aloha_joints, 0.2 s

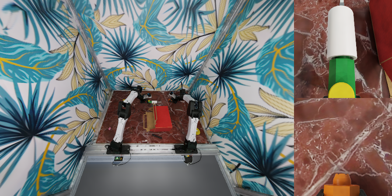R joints -7 137 107 -36 -37 -54, 547 -264 35, 37 57 -73, 83 -56 -1, 33. L joints -17 141 128 -61 44 67, 475 37 96, -2 -71 -70, -100 2 2, 26. Camera -105 62 890, 63 -2 -78, -1 -100 2
[-0.294, 2.468, 2.237, -1.061, 0.762, 1.174, 0.28, -0.115, 2.396, 1.867, -0.627, -0.649, -0.946, 0.36]

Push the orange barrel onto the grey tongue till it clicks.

[-0.294, 2.468, 2.237, -1.061, 0.762, 1.174, 0.00, -0.081, 2.358, 1.959, -0.927, -0.745, -1.229, 0.00]
